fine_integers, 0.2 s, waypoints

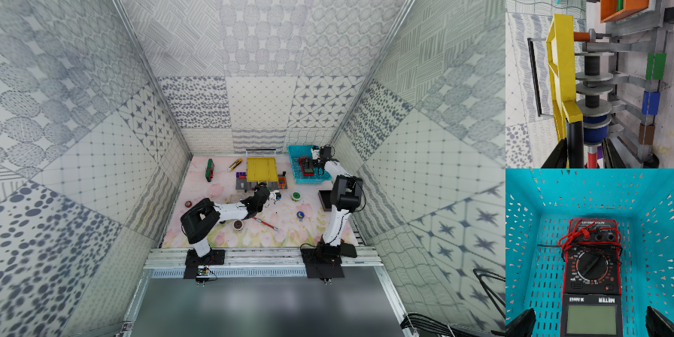R 564 -375 113, 66 3 -75, 4 -100 0, 92. L 351 -4 148, 91 -20 -36, -37 2 -93, 31. Camera -113 57 887, 63 -1 -77, -1 -100 0
56423,-37480,11291,-29249,-638,-11080,9163,35147,-430,14822,-13965,16291,-11714,3148

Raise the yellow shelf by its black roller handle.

55702,-37667,9946,-29424,-469,-10443,9260,35969,-893,15286,-13851,16194,-11921,3037
